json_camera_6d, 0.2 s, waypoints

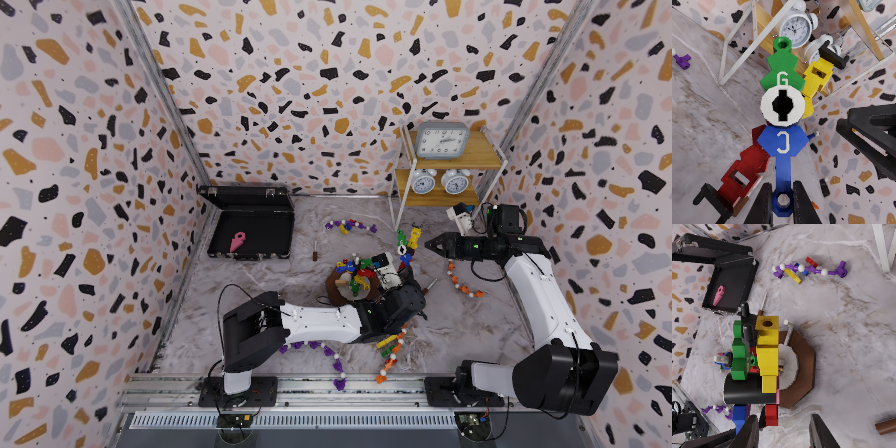R 269 60 773, -66 2 75, 74 17 65, 30. L 195 129 763, 41 -52 75, 70 -35 -62, 15. Camera 879, 2 -64 -77
{"right": {"position": [0.269, 0.060, 0.773], "rotation": [0.114, -0.985, 0.126, 0.738, 0.169, 0.653], "gripper": 0.030}, "left": {"position": [0.195, 0.129, 0.763], "rotation": [-0.583, -0.782, -0.219, 0.700, -0.348, -0.623], "gripper": 0.015}}

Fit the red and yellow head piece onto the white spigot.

{"right": {"position": [0.259, 0.045, 0.774], "rotation": [0.156, -0.976, 0.155, 0.710, 0.219, 0.669], "gripper": 0.030}, "left": {"position": [0.195, 0.131, 0.764], "rotation": [-0.573, -0.791, -0.216, 0.705, -0.341, -0.622], "gripper": 0.000}}
